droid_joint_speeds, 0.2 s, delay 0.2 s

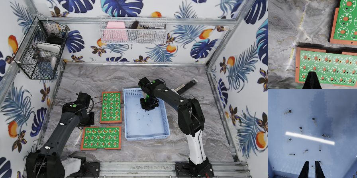R joints 33 124 102 -68 -6 23, 340 -58 61, -7 9 -99, 17 -98 -10, 12. L joints -8 71 54 -63 -2 -15, 226 279 118, 15 1 -99, 12 -99 0, 2. Camera -110 43 981, 55 -2 -84, 0 -100 2

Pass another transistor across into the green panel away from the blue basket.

[-0.01, 0.03, -0.04, 0.06, 0.00, -0.04, 0.88, 0.01, 0.02, -0.09, 0.10, 0.00, 0.02, 1.00]
